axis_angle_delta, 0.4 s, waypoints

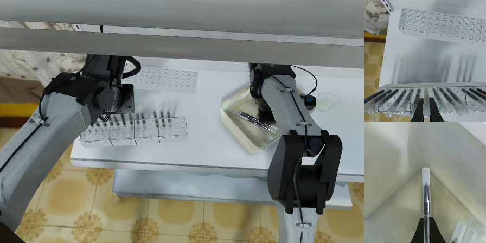R 518 -286 13, 9 -49 -86, -99 4 -13, 9. L 457 166 154, 49 9 -86, 13 -99 -4, 9. Camera 120 -18 711, 46 3 -89, 6 -100 0

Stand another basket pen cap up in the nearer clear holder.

right position: 1.5 1.0 4.8; rotation: 0.12 -0.96 0.24 5.6; gripper: 0.1
left position: 0.1 0.0 -0.7; rotation: 0.20 0.98 0.00 0.8; gripper: 2.4
